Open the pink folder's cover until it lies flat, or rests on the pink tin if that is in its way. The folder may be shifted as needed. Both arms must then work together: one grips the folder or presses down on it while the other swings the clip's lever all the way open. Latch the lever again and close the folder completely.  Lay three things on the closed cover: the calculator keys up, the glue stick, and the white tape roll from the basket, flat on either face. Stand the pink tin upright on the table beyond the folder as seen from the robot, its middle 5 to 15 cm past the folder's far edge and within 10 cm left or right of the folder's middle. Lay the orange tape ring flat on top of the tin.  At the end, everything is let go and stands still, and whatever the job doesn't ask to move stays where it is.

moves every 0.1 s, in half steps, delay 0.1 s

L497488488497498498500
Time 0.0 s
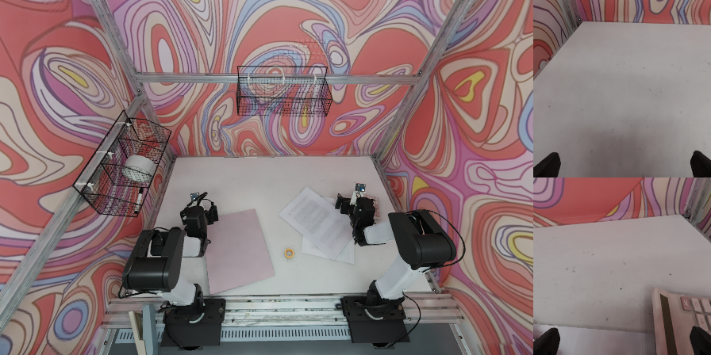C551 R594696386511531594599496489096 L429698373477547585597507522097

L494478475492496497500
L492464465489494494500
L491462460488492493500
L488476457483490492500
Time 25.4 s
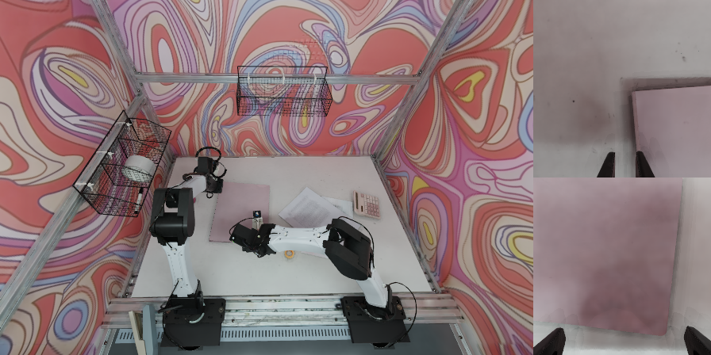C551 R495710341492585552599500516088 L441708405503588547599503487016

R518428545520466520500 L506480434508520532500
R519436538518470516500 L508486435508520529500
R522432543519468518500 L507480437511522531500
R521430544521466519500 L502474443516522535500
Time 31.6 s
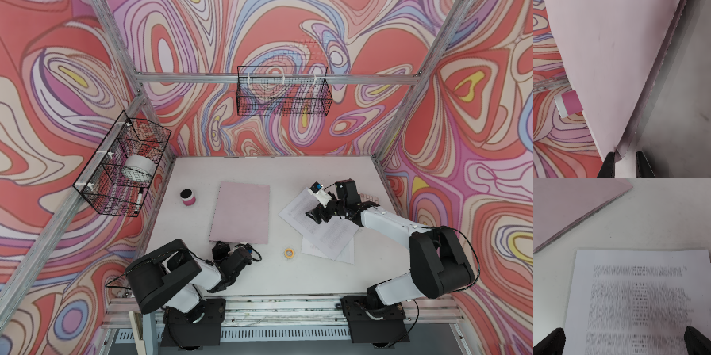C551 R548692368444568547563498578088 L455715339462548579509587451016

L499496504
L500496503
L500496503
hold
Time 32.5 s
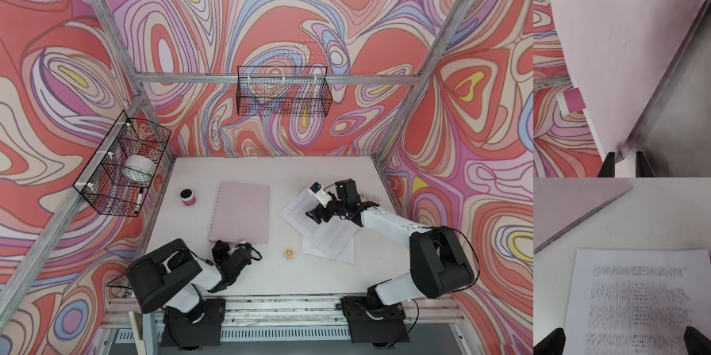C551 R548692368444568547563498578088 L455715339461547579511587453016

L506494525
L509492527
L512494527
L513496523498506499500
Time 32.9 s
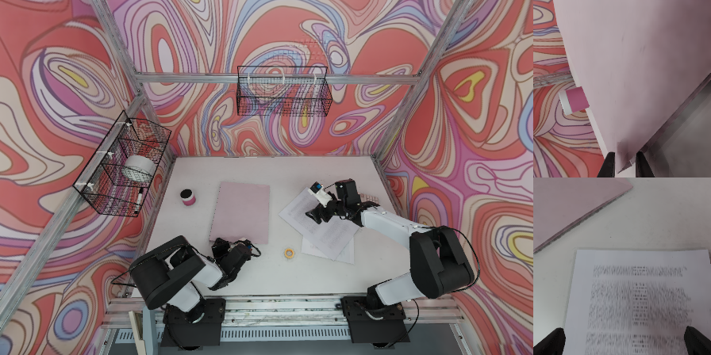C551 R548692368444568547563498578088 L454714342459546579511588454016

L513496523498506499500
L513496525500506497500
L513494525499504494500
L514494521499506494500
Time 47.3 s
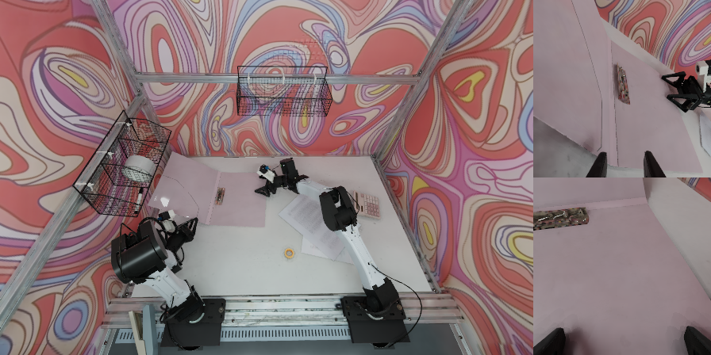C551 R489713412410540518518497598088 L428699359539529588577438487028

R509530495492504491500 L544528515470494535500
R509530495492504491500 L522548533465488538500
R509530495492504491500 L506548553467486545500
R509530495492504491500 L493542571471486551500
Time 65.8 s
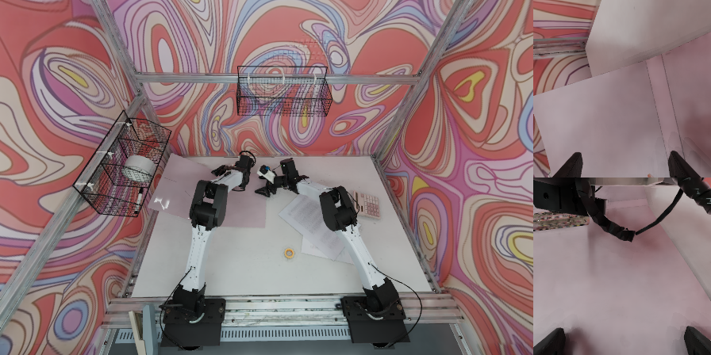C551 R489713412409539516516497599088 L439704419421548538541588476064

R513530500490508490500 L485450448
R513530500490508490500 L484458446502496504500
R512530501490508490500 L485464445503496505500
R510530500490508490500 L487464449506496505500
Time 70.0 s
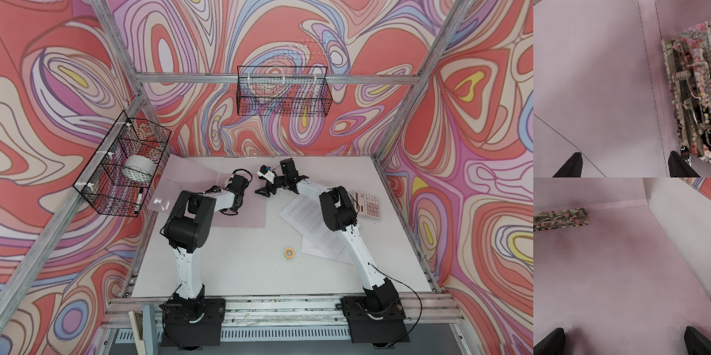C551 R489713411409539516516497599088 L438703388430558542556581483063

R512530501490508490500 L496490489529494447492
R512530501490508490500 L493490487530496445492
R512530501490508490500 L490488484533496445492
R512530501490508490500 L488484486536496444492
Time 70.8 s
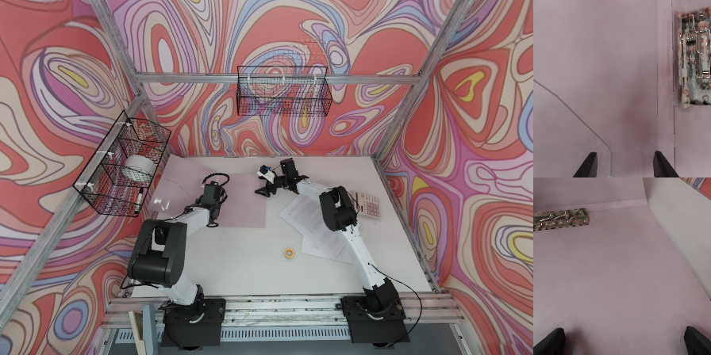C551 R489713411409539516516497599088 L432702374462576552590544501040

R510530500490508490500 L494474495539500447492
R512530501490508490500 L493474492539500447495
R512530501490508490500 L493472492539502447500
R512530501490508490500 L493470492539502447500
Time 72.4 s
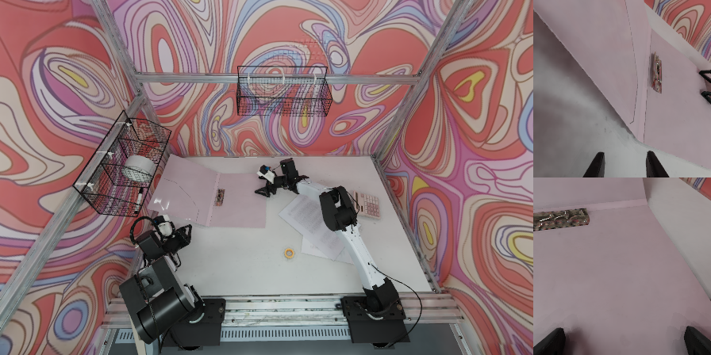C551 R489713411409539516516497599088 L421702350522549584580441514031

R512530501490508490500 L497478523531508486500
R512530501490508490500 L493478522531504489500
R512530501490508490500 L490478523530504491500
R512530501490508490500 L490478523531504493500
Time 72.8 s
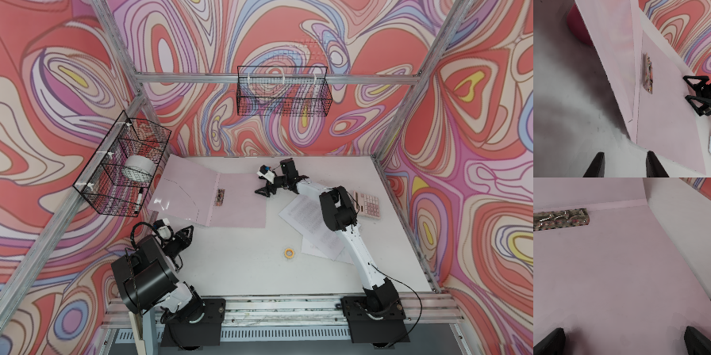C551 R489713411409539516516497599088 L422706351528541587570430510031

R512530501490508490500 L487476523532502495500
R512530501490508490500 L488478521532502495500
R510530500490508490500 L488474529530502498500
R510530500490508490500 L487466536529502502500
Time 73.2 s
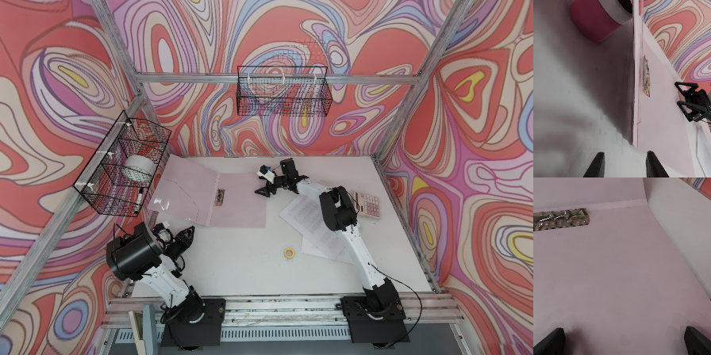C551 R489713411409539516516497599088 L422709352531534589562422508031

R512530501490508490500 L488460534527504508500
R512530501490508490500 L488462534524504511500
R512530501490508490500 L490468533519504512500
R512530501490508490500 L491478534516504512500
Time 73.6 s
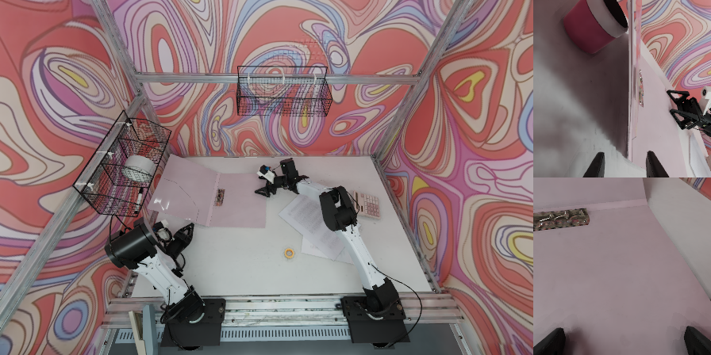C551 R489713411409539516516497599088 L421707355531527591560420504031

R512530501490508490500 L490482533513502510500
R512530501490508490500 L488486531511500511500
R512530501490508490500 L487488526510500510500
R512530501490508490500 L487488520510500510500
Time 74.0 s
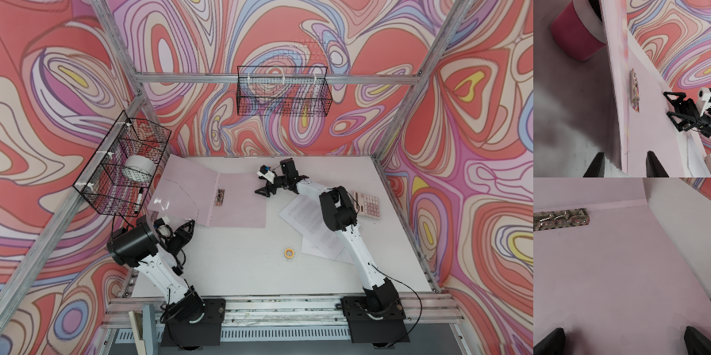C551 R489713411409539516516497599088 L422706358532526591560420501031

R510530500490508490500 L486490517510500510500
R510530500490508490500 L489490514508500509500
R512530501490508490500 L489490514510500510500
R512530501490508490500 L489492514508500509495
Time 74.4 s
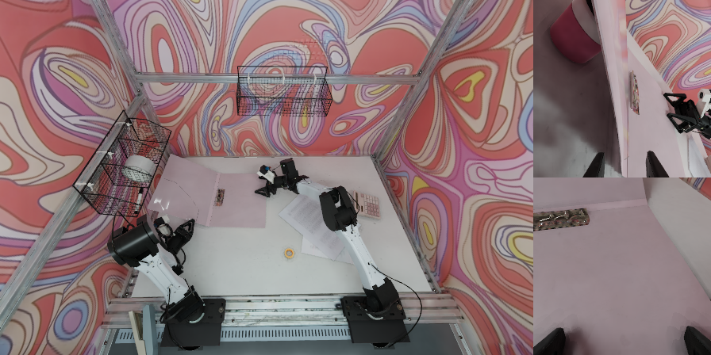C551 R489713411409539516516497599088 L421706359532526591561420501031

R512530501490508490500 L490492513508500509495
R512530501490508490500 L494492508507500508492
R512530501490508490500 L498492503505500507492
R512530501490508490500 L499496502503500505492
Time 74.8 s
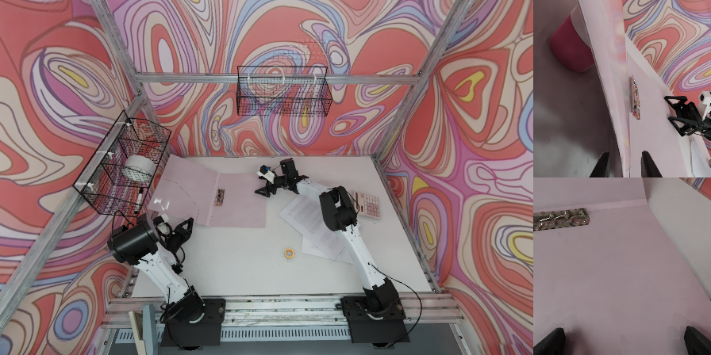C551 R489713411409539516516497599088 L420705360531524592562422499022

R512530501490508490500 L500498500503502502492
R510530500490508490500 L500502500502502501492
R510530500490508490500 L501500498500502500494
R512530501490508490500 L501498498500502500495
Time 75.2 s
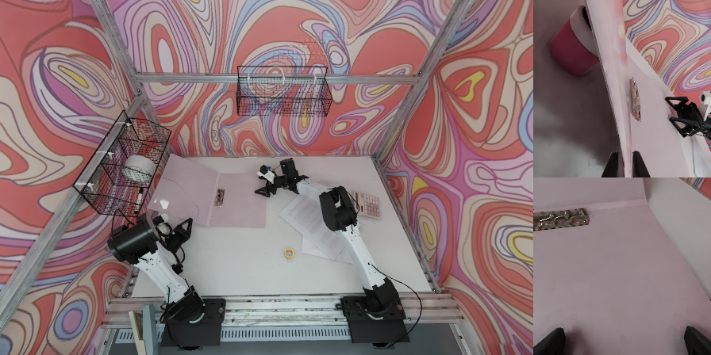C551 R489713411409539516516497599088 L420705360531524592564423499010

R512530501490508490500 L503496500500502500495
R512530501490508490500 L503498500500502500495
R512530501490508490500 L501498498500502500495
R512530501490508490500 L501498498500502500506
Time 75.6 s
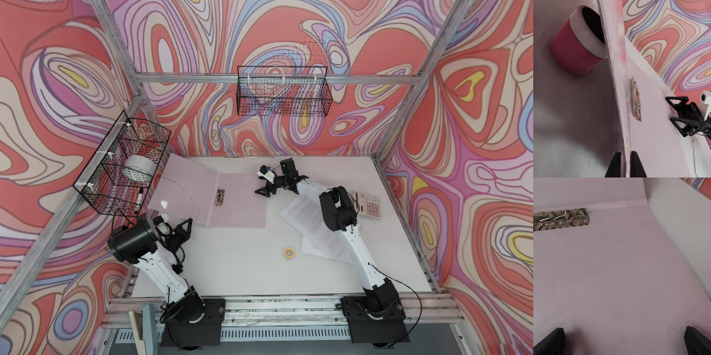C551 R489713411409539516516497599088 L420705360531524592564423499008

R512530501490508490500
R510530500490508490500 L503498500
R512530501490508490500
R512530501490508490500
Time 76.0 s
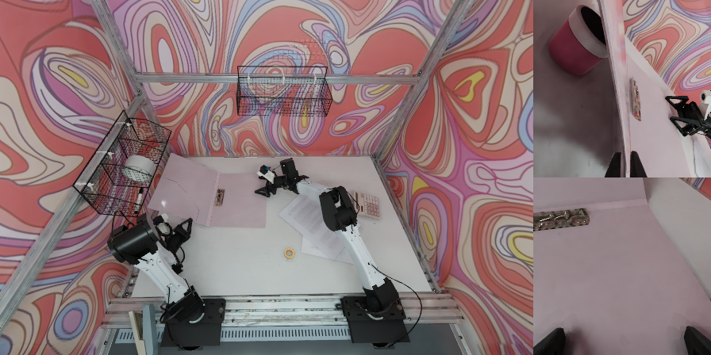C551 R489713411409539516516497599088 L420705360531524592564423498008

R512530501492508491500
R512530501490508490500
R510530500490508490500
R510530500490508490500
R512530501490508490500
R512530501490508490500
R512530501490508490500
R512530501490508490500
R512530501490508490500
R508500506490508490500
R505472509490508490500
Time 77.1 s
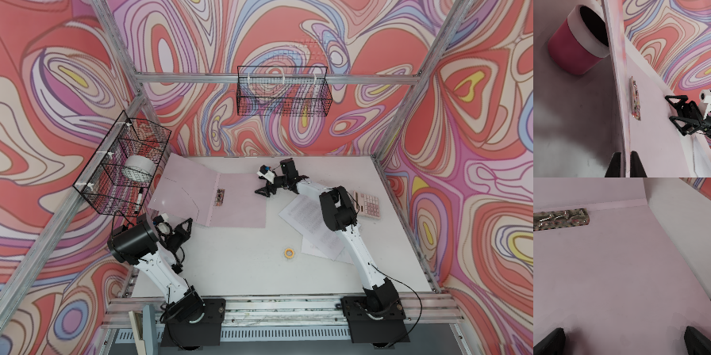C551 R489713411409539516516497599088 L420705360531524592564423498008

R517456495490512490500
R529438482490516490500
R546434465490522490500 L503496500500496510500
R553428455493524492500 L503490500501494521500
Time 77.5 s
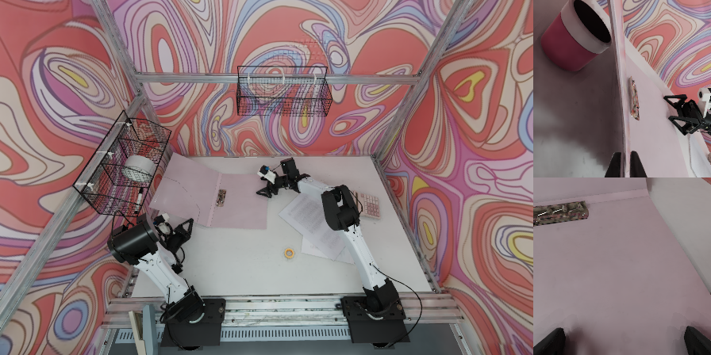C551 R492712408413547516519500598088 L421704360534523591563423496008

R546426465498522496500 L503490500500492526500
R542420469503524500500 L502492497499490530500
R540412475506524502500 L501500496497488533500
R534402479511522506500 L501504493494490531500
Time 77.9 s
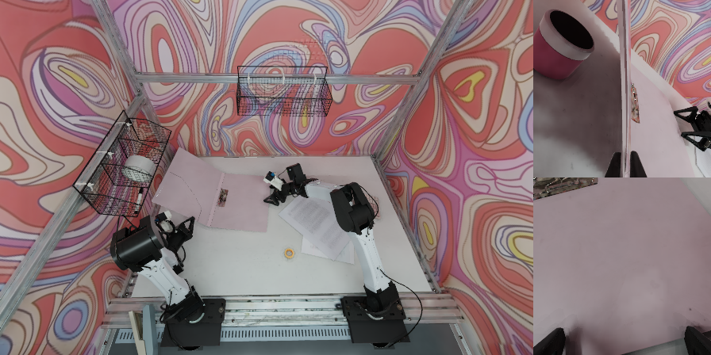C551 R504713395422559519529508595088 L424700360532525591572431493008

R534394483513522505500 L501504493495490532500
R534386483515522507500 L502506494496490535500
R529384489518520509500 L503510492494490533500
R529376492521520509500 L503508492496490535500
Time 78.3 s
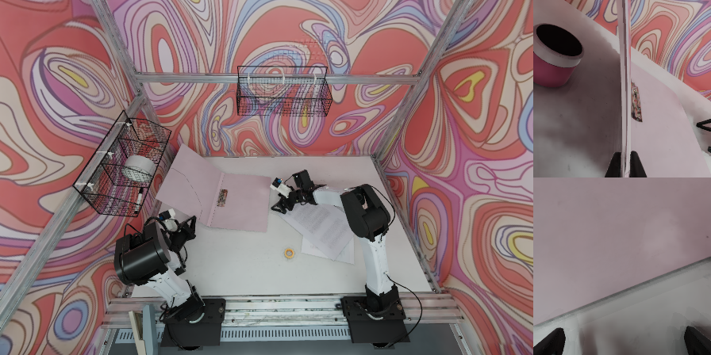C551 R512713386428566522537511592088 L426698360528528592581441493008

R528370494524522511500 L505506491496488538500
R521366499526520513500 L503508492496488535500
R520360500530520513500 L503508492496488538500
R522362502530520513500 L501506493495488539500
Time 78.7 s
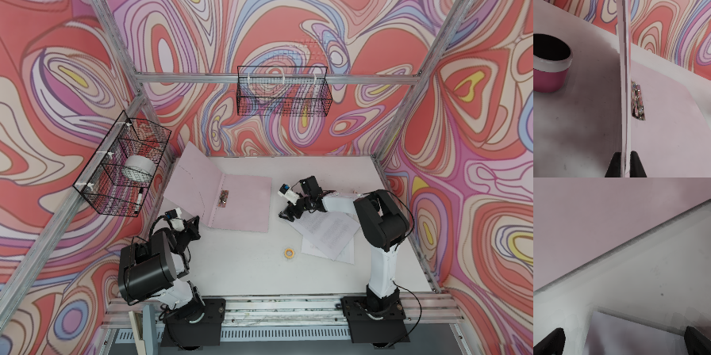C551 R521711376435572524546512588088 L430696359524531592589455493008

R520372500527518514500 L499508492496488538500
R521374499527520514500 L502508491496492540500
R524376496527520511500 L503512490495492542500
R521382496526520513500 L503512490496494540500
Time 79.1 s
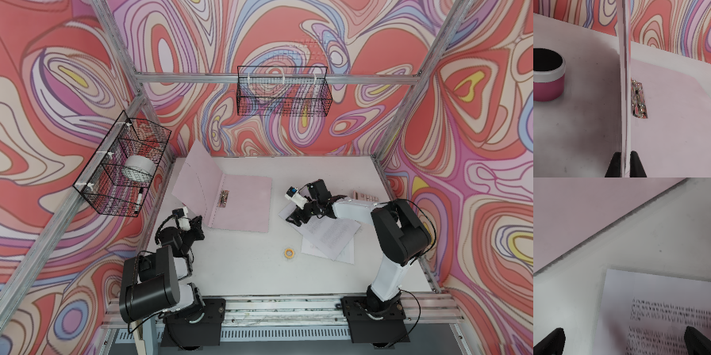C551 R529706368442576529554510584088 L433695359518534592595471492008

R522380494526520513500 L505510491498496542500
R525386491524520511500 L505514491497496543500
R522392492524518511500 L505512491498496542500
R523394490524520511500 L506514489497498543500
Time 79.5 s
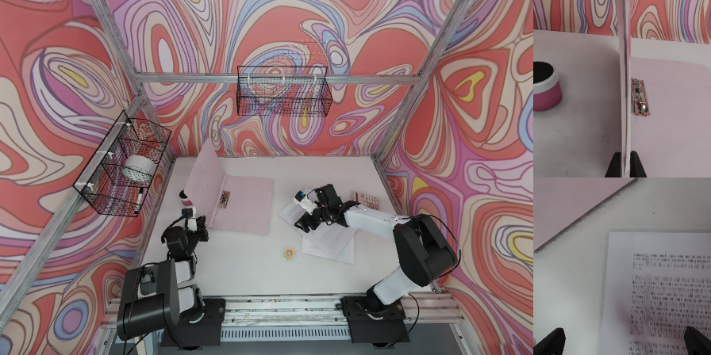C551 R538701359449579533561507579088 L438694358515536592599489488008

R527396485523520510500 L506516489497498543500
R523400487523518510500 L506518489495498542500
R524400486523520510500 L506520489494498541500
R526404480521520509500 L506522489494498543500
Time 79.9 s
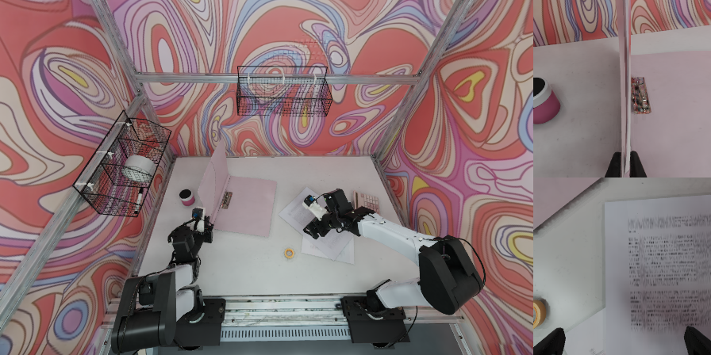C551 R546696351456582536568504574088 L443693358513537592598507483008

R525410481521520509500 L503524490492496539500
R522412484521518509500 L499526492492494539500
R517418491521518512500 L495528491493492535500
R514424495521516512500 L492530491493490532500
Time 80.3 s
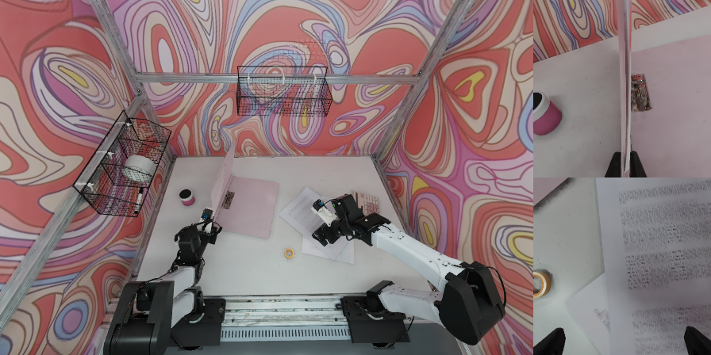C551 R554692343464585538573501568088 L447693357511538592595524479008

R507426501522514514500 L489530491491490528500
R499428507522512514500 L486530492491490524500
R491430518523508516500 L483528492491488518500
R482432526526506518500 L489530491491488524500
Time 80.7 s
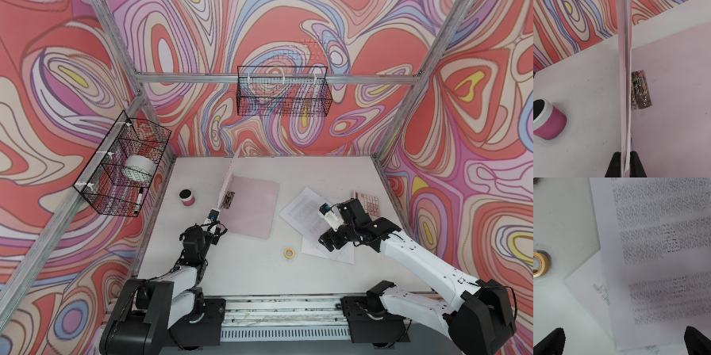C551 R559691337469587537577500564088 L449693357507539592591534478008

R476432534528504519500 L493530492493488528500
R472430539528504522500 L495530491493488532500
R472430539530504523500 L492530491494486533500
R471430541530502523500 L489528491496482535500
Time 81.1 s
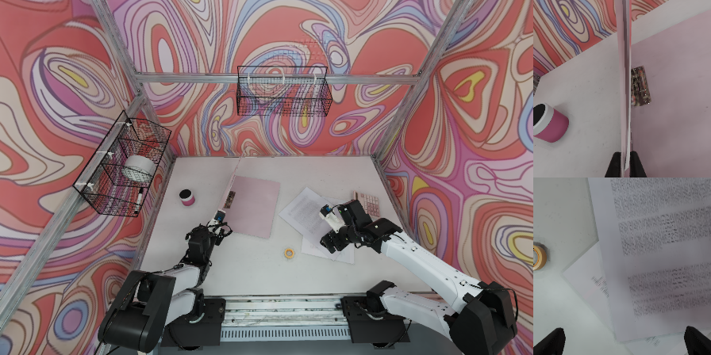C551 R560691336470588537577500563088 L452694357503539592587544478008

R471434541530502521500 L485530490500480533500
R475446539525502517500 L480528490501478531500
R477458533517500514500 L475520490500480523500
R482468526514500511500 L472510491500482516500
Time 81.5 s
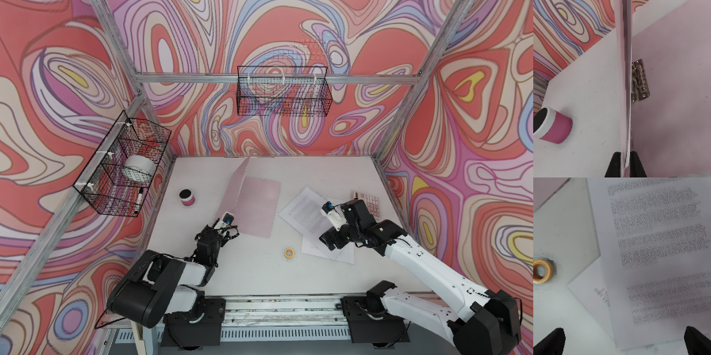C551 R558686338466583544578499562088 L455697357497539592581556479008

R489478517509500507500 L470508489500482510500
R494490508 L472508491499484507500
R496496502 L475508490499486507500
L476508491501486506500
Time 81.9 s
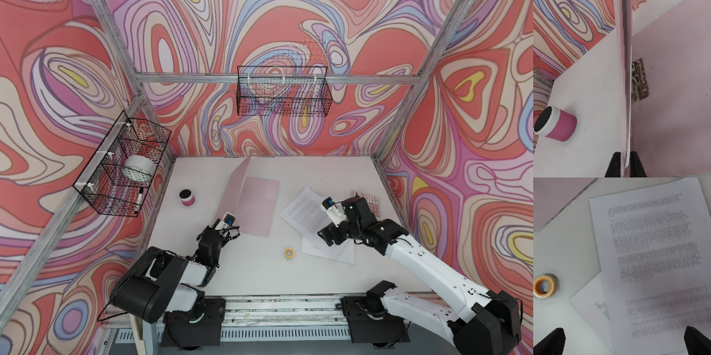C551 R556683341464580548579498562088 L454698357494538592579558481008

L478506493499488504500
L484506495499492504500
L488506496499494502500
L492504497
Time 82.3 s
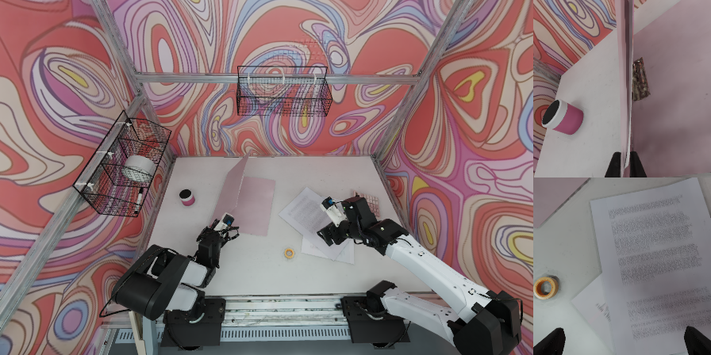C551 R556682341463579548579499562088 L452698356489537592579560485008

L498504499
L500504500
hold
hold
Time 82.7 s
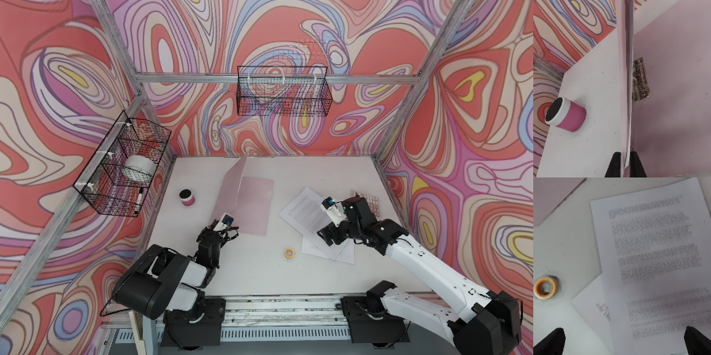C551 R556682341463579548579499562088 L451698356487537592578560486008

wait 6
L506504499501498506500
L507506498503496512500
L508508499504494518500
L506506499504492521500
L504506498506492522500
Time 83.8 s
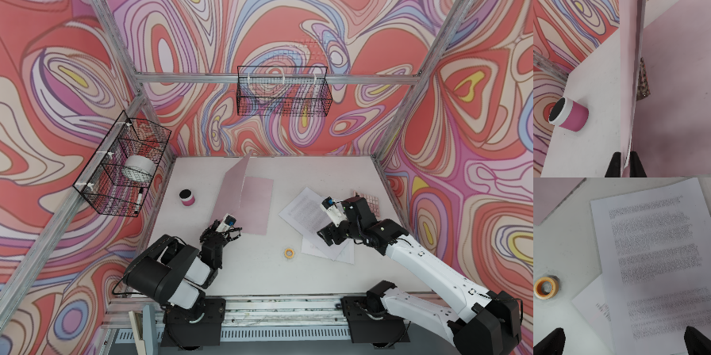C551 R556682341463579548579499562088 L452699356483534592576565490008

L504506498506490522500
L503504500507490523500
L503504500507490523500
L504506498505494527500
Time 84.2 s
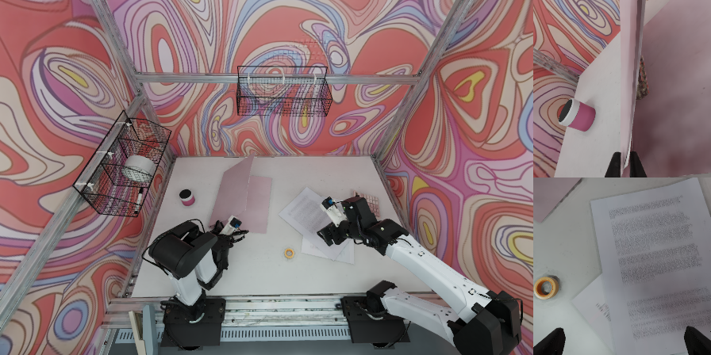C551 R556682341463579548579499562088 L454700356477529593568573494008

L507510498501496531500
L511516496493500538500
L515522494488504544500
L513524493485506544500
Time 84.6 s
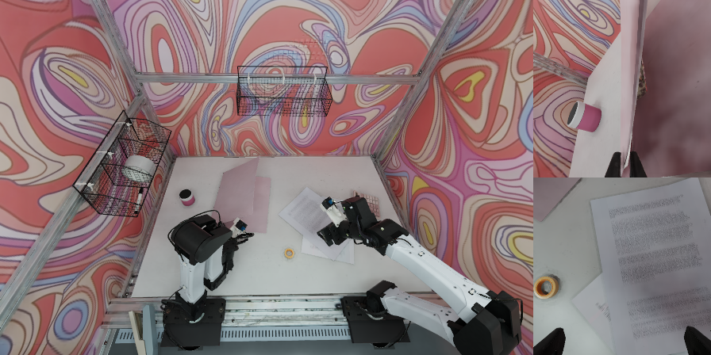C551 R556682341463579548579499562088 L456702356472526592557582495008

L513526493481508544500
L511526493479510540500
L509528492474510536500
L509530492473510535500
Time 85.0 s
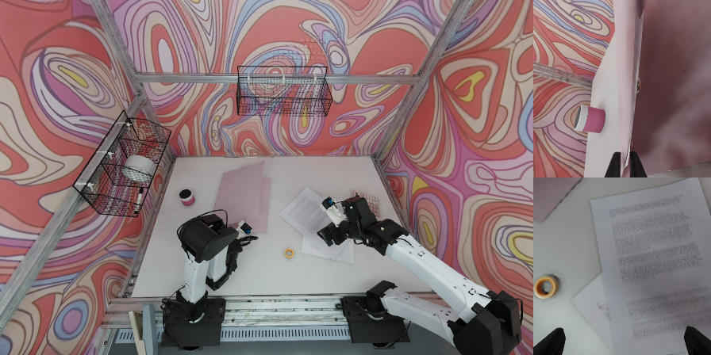C551 R556682341463579548579499562088 L458704356469526592544589490008

L507532491471510533500
L507536491468510534500
L506538489466510534500
L504540488466508534500
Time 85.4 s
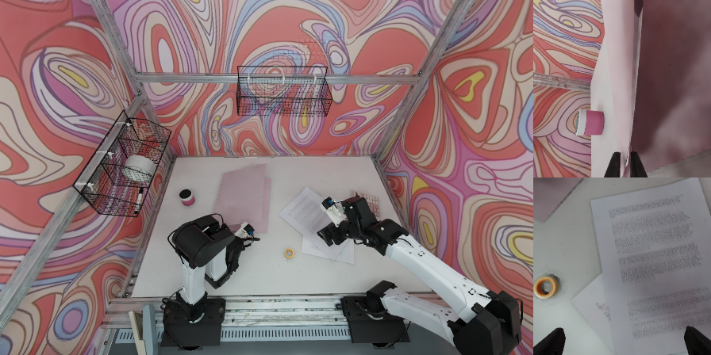C551 R556682341463579548579499562088 L459706356469530590535592482008

L504542485466510534500
L501540483469508529500
L497536485475508526506
L495534483478506521500
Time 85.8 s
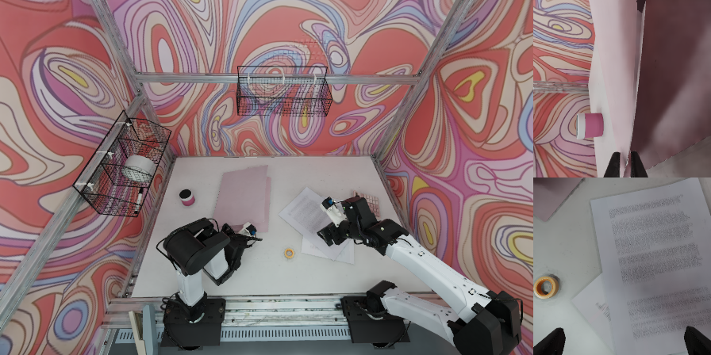C551 R556682341463579548579499562088 L461708356468533589528593475009

L495532483481506518500
L497530485482506516514
L495528486482506514514
L497520490487504510509
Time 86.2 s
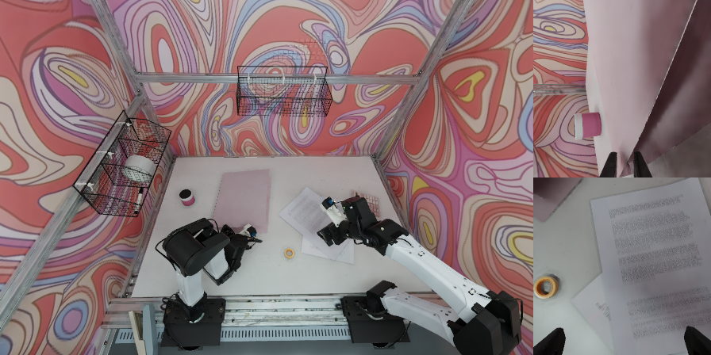C551 R556682341463579548579499562088 L460711355467537587522592469018

L500502497
L503492502
L503488505507500498500
L503486505507500498500
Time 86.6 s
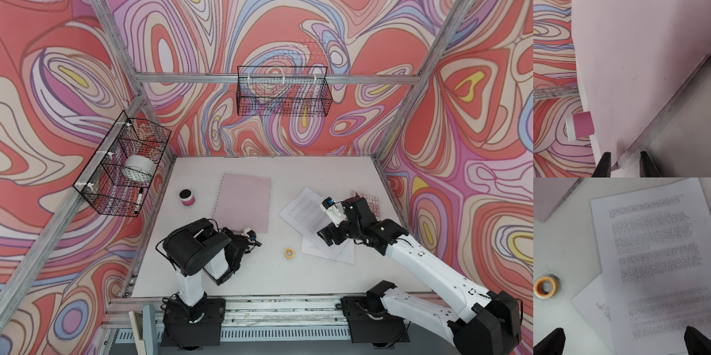C551 R556682341463579548579499562088 L460714353467541585517591463022

L503486505508498496500
L502488504507498495500
L500490503505498497500
L498492503
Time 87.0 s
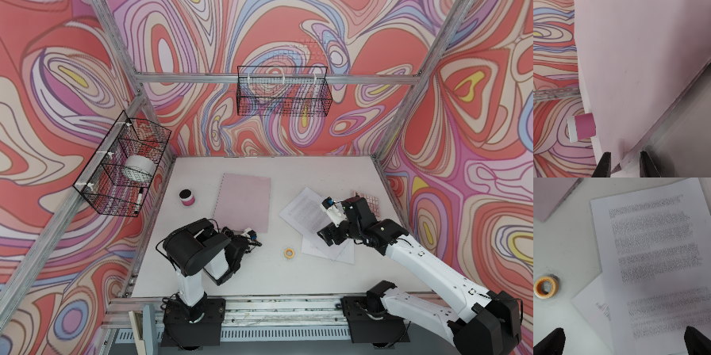C551 R556682341463579548579499562088 L461713353468540586518592464022

L498494503
L498494503
L497496500
hold
